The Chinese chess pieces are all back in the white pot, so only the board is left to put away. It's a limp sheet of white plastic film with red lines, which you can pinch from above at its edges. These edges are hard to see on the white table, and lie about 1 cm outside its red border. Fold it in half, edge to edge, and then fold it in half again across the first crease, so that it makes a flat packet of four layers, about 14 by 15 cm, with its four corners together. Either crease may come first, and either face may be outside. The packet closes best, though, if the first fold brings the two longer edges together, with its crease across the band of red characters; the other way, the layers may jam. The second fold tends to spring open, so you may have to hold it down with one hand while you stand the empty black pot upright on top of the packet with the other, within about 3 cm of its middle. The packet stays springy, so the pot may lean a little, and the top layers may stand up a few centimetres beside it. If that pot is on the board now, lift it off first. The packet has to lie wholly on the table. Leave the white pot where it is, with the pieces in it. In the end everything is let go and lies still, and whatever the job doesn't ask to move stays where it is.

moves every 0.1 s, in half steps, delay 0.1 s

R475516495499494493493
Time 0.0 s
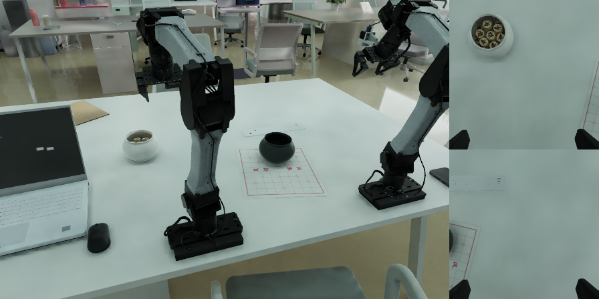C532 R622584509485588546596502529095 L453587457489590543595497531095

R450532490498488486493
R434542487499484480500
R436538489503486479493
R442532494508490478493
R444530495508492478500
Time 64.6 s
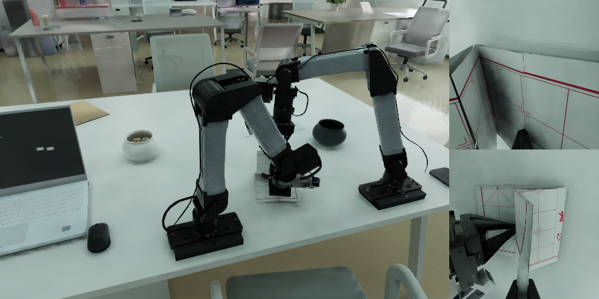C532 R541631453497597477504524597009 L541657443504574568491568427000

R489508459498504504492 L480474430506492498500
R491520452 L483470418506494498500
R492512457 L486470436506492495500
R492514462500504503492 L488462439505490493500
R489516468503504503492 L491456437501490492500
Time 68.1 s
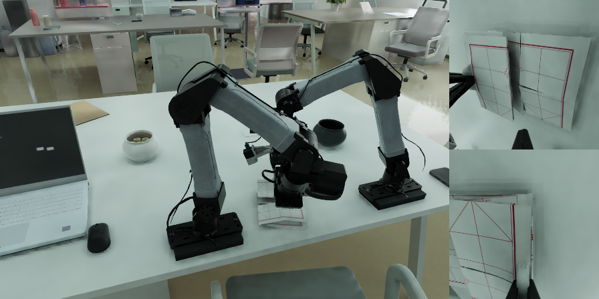C532 R541647438500598481507519598009 L538638407503583556494556418000

R495514494
R495512494
R495512494
R495512494
R495512494
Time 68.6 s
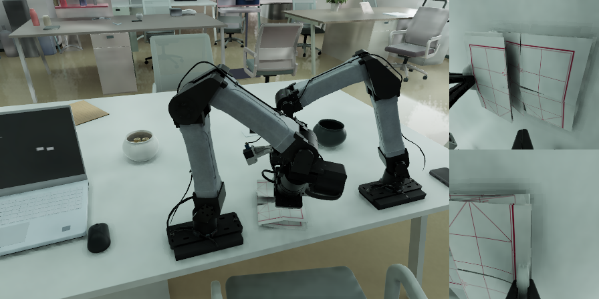C532 R541647438500598481507519598009 L538638407503583556494556418000

R496512493
R496512493
R496512493
R496512493
R496510493
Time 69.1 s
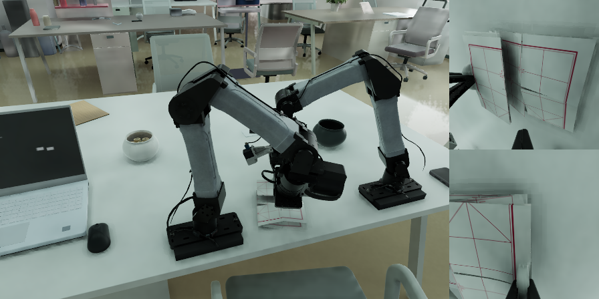C532 R541647439500598481507519598009 L538638407502583556494556418000

R496510493
R498510491
R498510491
R501504492
R500494494
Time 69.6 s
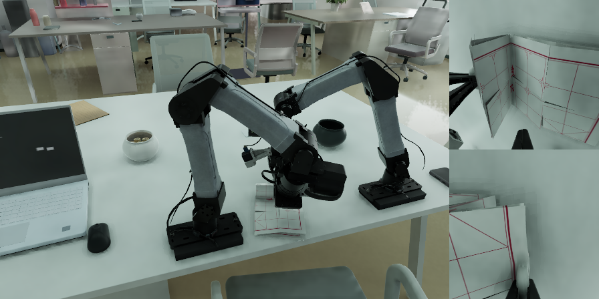C532 R540650438500598481507518598009 L538638407503583556494556418000

R500488500
R501490502
R501490502
R500490503
R500490503
R500490503
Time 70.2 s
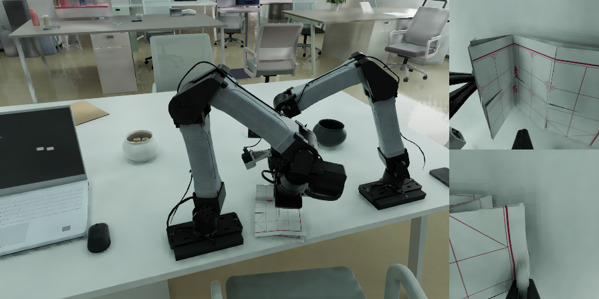C532 R540650437500598481507519598009 L538638407503583556494556418000

R498490501
R497490503
R496490501
R494492502
R496492501
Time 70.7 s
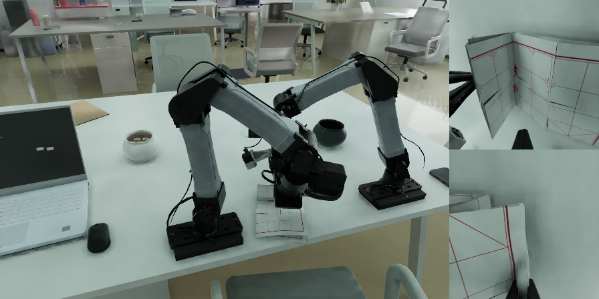C532 R540650437501598480507519598009 L538638407503583556494556418000

R496494501
R496494501
R496496501
hold
hold
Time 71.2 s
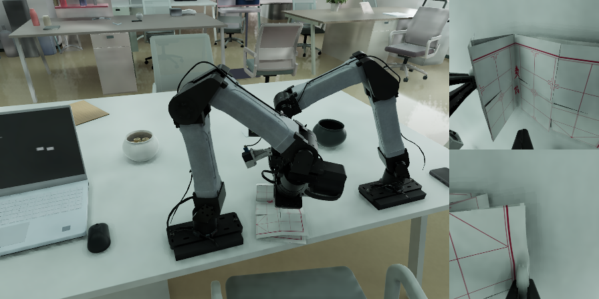C532 R540649437500598481507519598009 L538638407503583556494556418000

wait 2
R500476506507500502492
R500452513510500502492
R501428523514500504492
R506418529517500504492
R515424545519500505492
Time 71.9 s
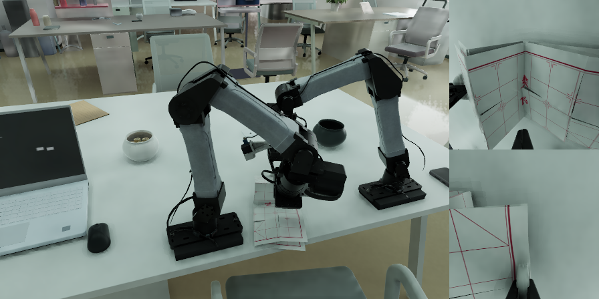C532 R538641439496599484506516599009 L538638407503583556494556418000

R521434556523500502492
R520458551518500500492
R517464567521500500492 L501506520504500499500
R515466576524500503492 L502512540510500499500
R513474568521500503492 L504510541510500499500
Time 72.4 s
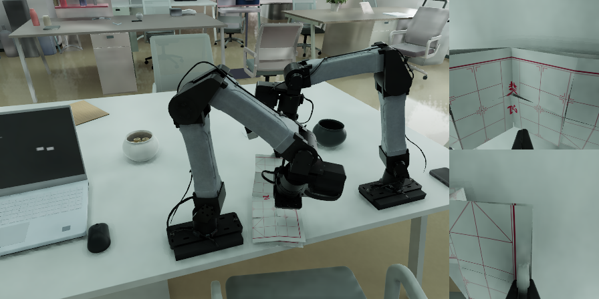C532 R539628447491599494507507600009 L537639408502582556493557418000

R511472575524500506492 L508508550514500498500
R509476582526500507492 L515508555517502496500
R507484573522498505492 L513508549516502497500
R504488583523498502492 L514508554516504497500
R502492590523498502492 L518508558517504496500
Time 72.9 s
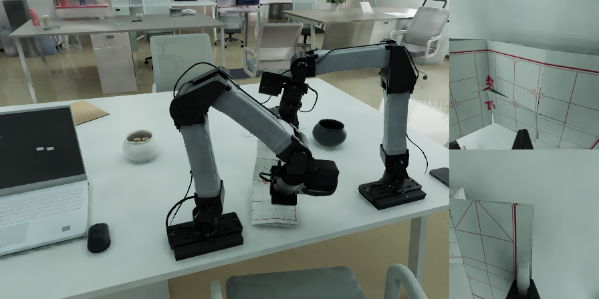C532 R542623460488599506509495600009 L537642416501579562494561421000

R499496577520498502492 L515506552516504497500
R498498575518498503492 L516504550517504496500
R495498569517498501492 L520502546517504496500
R494498568515498503492 L515504545516502497500
R495500562514498501492 L514504541513502497500
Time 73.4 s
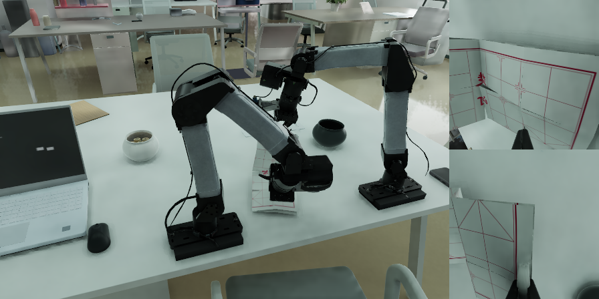C532 R543622472487598514509487599009 L537645425502574567494567426000

R493506550513498500492 L514504538512502498500
R492508540509498498492 L511504535512502498500
R491510536507498499492 L511504532510502499500
R491512533506498498492 L510506528511502501500
R493518532505498496492 L510506528511502501500
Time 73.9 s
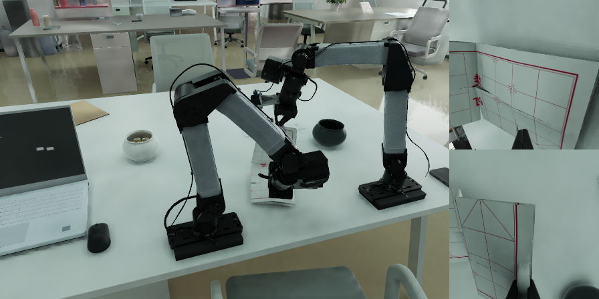C532 R543620479485597518509483598009 L538646431503571570494570429000

R492518531505498496492 L508506528510500499500
R493520532503500495492 L506504529510500499500
R493524526503500495492 L508502522507500499500
R494526521503500495492 L507500515506500500500
R494526515502500493492 L506500510
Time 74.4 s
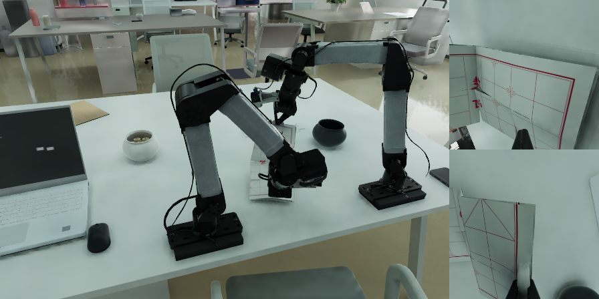C532 R543619482484597520509482598009 L538647434504569573494573432000

R494526515 L505502509
R494526515 L503502510
R494524515 L503502510
R495520512 L504500507
R495510509 L504498505
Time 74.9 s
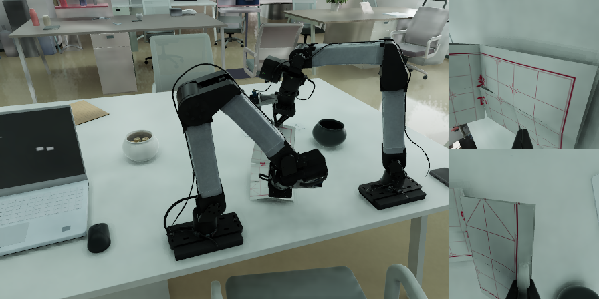C532 R543621483487597520509481598009 L539647435504568573493573432000

R497502505 L503498503
R497498503 L503498500
hold
hold
hold
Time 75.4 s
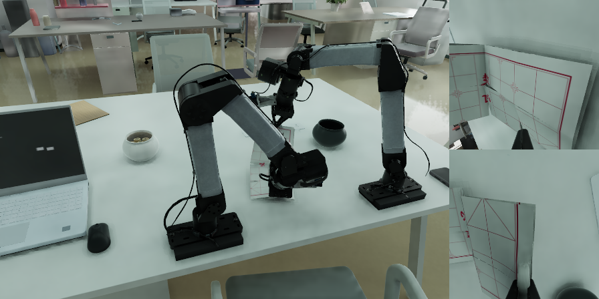C532 R542622484487597521509480598009 L539647435504567574493574433000

hold
R497500497499500498492 L489520491504500499500
R493502495498500494492 L475542482507500499500
R491504492495500491492 L473556483507500499500
R493510488494500487492 L480558486
R503514485494500487492 L498538494504498492500
R511512485497500490492 L507526496502498490500
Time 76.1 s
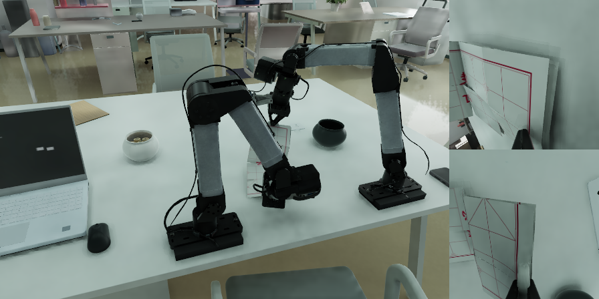C532 R540621485488597520508481598009 L534655433501566576491575435000

R505506472501502486492 L507520496502500490500
R495502460506502479492 L505520496500500494500
R489498444509502477492 L499516496
R493500436509502477492 L498510494
R509498433505504481492 L495506494
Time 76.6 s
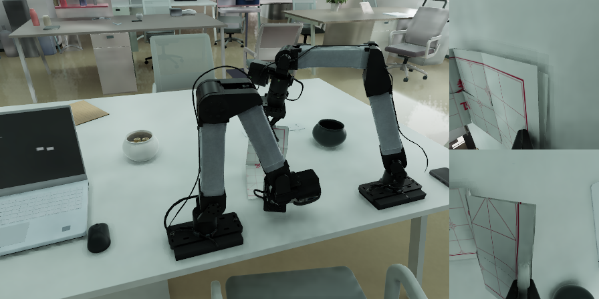C532 R536621480494597523506477597009 L536658434503565576494576436000

R514494433501506483492 L494508492
R516496432500506487492 L492508494
R515502427501506489492 L492508494
R514512423498506488492 L493506495
R514516423495506491492 L493506495
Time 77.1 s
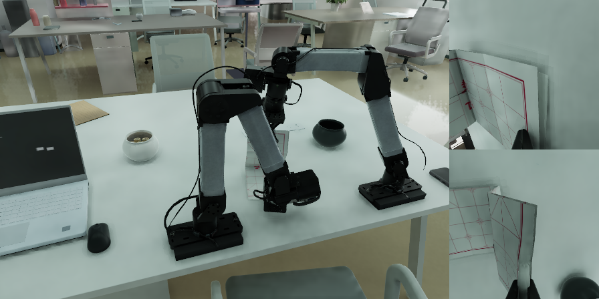C532 R534619467498597525505475597009 L536658434504564577495577436000

R515520430492506491492 L493506495
R515524437491506492492 L493506495
R516526445489506491492 L496504495
R516526457489504491492 L496504495
R516524463488504492492 L497504497
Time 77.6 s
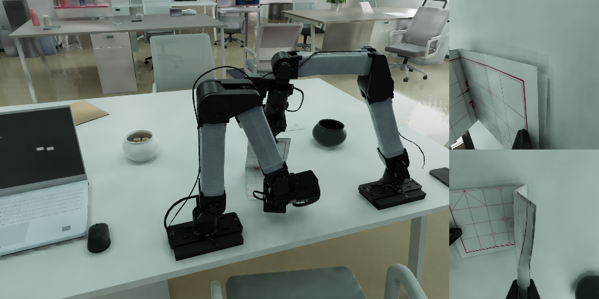C532 R533620457498597523506477597009 L536658434504563577496577437000

R516526466488502492492 L497504497
R517526465488502492492 L499504496
R516524463488502492492 L497504497
R516522463488500492492 L497504497
R516520463488500492492 L497502497
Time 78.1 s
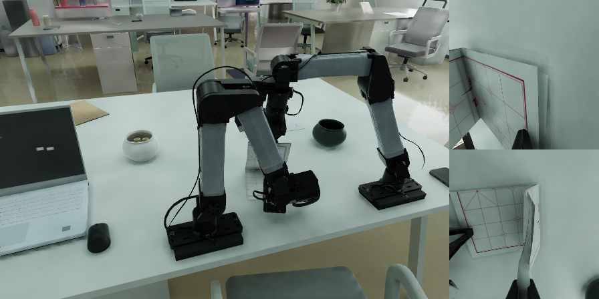C532 R533622453498598518507482598009 L536658434504563577495577437000

R516520466489500491492 L497502497
R517518470491502492492 L497502497
R516516476494502492492
R517516480495502491492
R516514481495500491492
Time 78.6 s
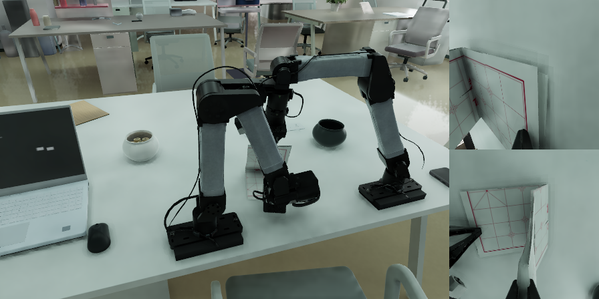C532 R533623451498599515507485599009 L535658433504564577495577437000

R517514483495500491492
R517514483496500493492
R516512484496500493492
R515508490498500494492
R510500497
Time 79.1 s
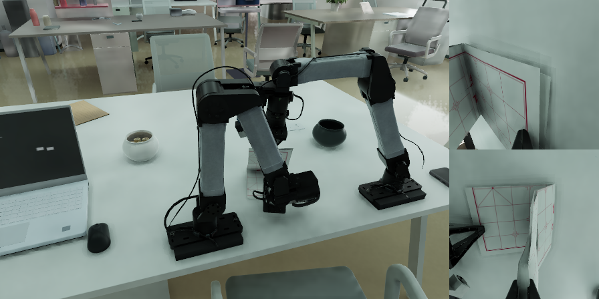C532 R534625449499599514506486599009 L535658433504564577495577436000

R510500499
R508498501
R508498501
R508498501
R507498502
R507498502
R504498502
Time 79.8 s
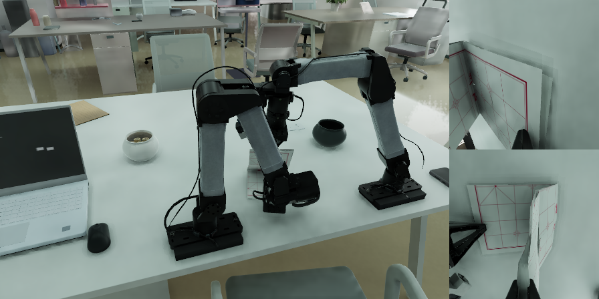C532 R535625448501599513506487599009 L535658433504564577495577436000

R504498502
R503498500
R501498502
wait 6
R499508483490500501492
R497518469480500501492
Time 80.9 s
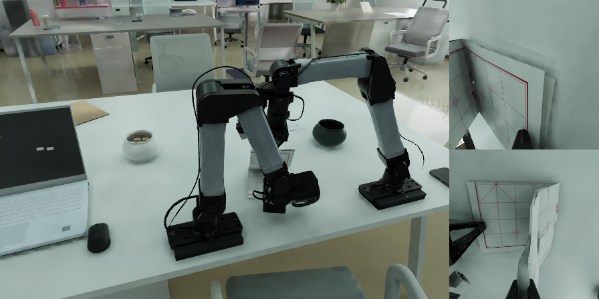C532 R535626448502599513506487599009 L535658433504564577495577436000

R495530454471500503492
R492536447465500506492
R489536447464500507492
R488528452465500506492
R492518462473500505492
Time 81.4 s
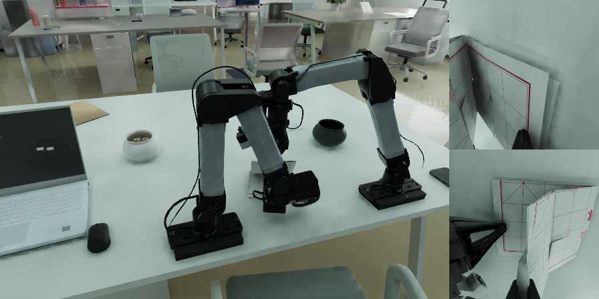C532 R536633441502600497507502600009 L535658433504564577495577436000

R491516468477500507492
R492518475480500507492
R492516478481500505492
R492508478481500505492
R493506477480498504492
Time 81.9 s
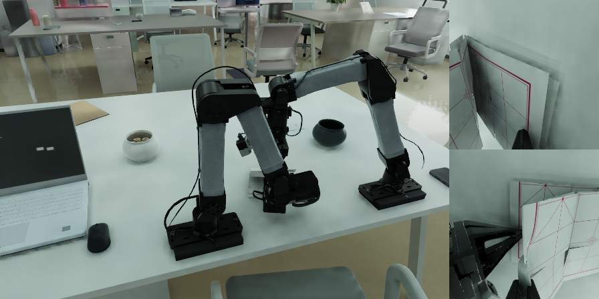C532 R535637437501599488507512599009 L535658433504564577495577436000

R494508474478498505492
R492510472477498504492
R494510471477498504492
R495504473480498504492
R495502473483498504492
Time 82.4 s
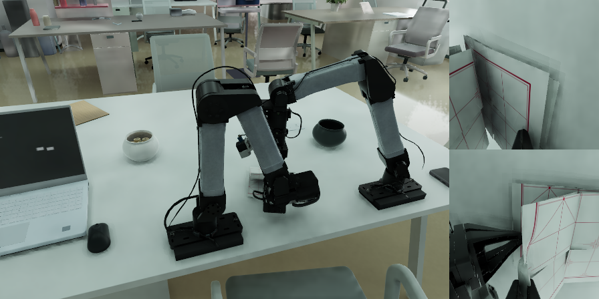C532 R535639437500599483508517598009 L535658433504564577495577436000

R495498475484498503492
R495496475486498502492
R495496475486498502492
R495496475486498502492
R496496477486498502492
R496496480487498503492
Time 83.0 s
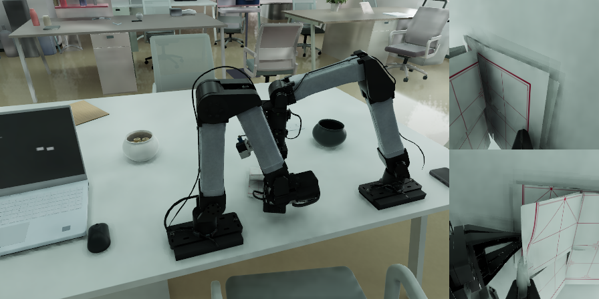C532 R535640437500598481508518598009 L535658433504564577495577436000

R496496480488498502492
R496496483491498502492
R496498485493498501492
R497498487494498502492
R497498490
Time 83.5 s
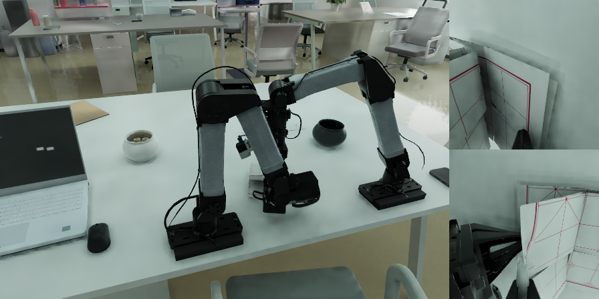C532 R535640435500598478508522597009 L535658433504564577494577436000

R498500494
R497500497
L503502503
R498502504 L503502503
R498502504 L503502503
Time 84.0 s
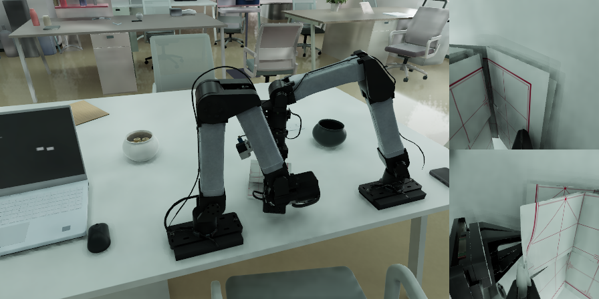C532 R535639434499597474507526596009 L535658433504564577494577436000

R497502505 L503502503
R498502507 L503502503
R498502507 L503502503
R498502507 L503502503
R498502507 L503502503
R498502507 L503502503
R498502507 L503502503
R499502514506500500516 L503502503
R498500520507500499516 L503502503
R498500520506500500513 L503502503
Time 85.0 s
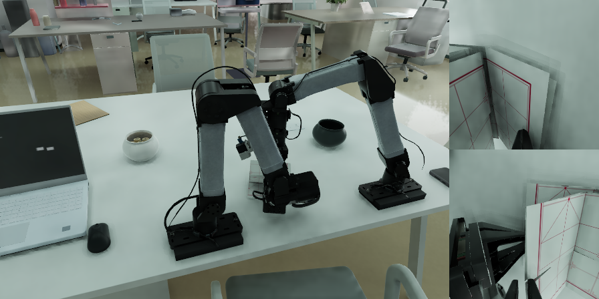C532 R535639433500597474507526596016 L535658433504564577494577436000

R499502530508500501517 L503502503
R498504538511502501517 L503502503
R499506543513500500509 L503502503
R502506546514500498500 L503502503
R503508547514500498500 L503502503
